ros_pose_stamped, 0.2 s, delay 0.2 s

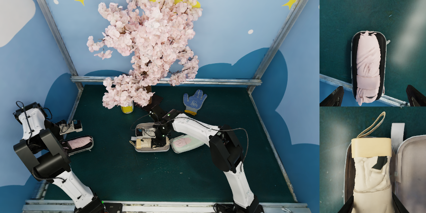R 309 80 50, -3 39 -92, 100 5 -1, 48. L 285 482 107, 10 -26 -96, -93 -36 0, 91. Camera -113 63 885, 62 -2 -79, 0 -100 2
right_pose: {position: {x: 0.3086, y: 0.0804, z: 0.0503}, orientation: {x: -0.675, y: -0.711, z: -0.132, w: 0.148}}
right_gripper: {position: 0.0482}
left_pose: {position: {x: 0.2850, y: 0.4816, z: 0.1073}, orientation: {x: 0.818, y: -0.558, z: 0.113, w: 0.080}}
left_gripper: {position: 0.0906}

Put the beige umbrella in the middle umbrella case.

right_pose: {position: {x: 0.3047, y: 0.0803, z: 0.0288}, orientation: {x: -0.676, y: -0.710, z: -0.134, w: 0.146}}
right_gripper: {position: 0.0421}
left_pose: {position: {x: 0.2853, y: 0.4814, z: 0.1076}, orientation: {x: 0.818, y: -0.559, z: 0.113, w: 0.080}}
